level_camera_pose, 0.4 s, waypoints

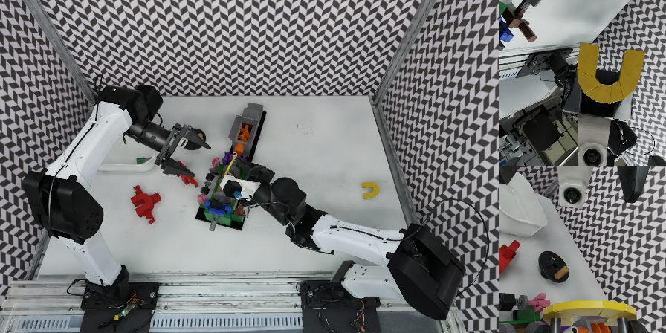R -29 661 393, -68 10 72, 46 -72 53, 45. L -123 614 394, 85 47 -25, 52 -60 61, 75. Camera 880, 1 85 52, 100 -1 0
R493665348432510572546428553045 L469653348585547475552440561075

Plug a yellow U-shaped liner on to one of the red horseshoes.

R491661348430503572549429551000 L471654354586547482549431554076
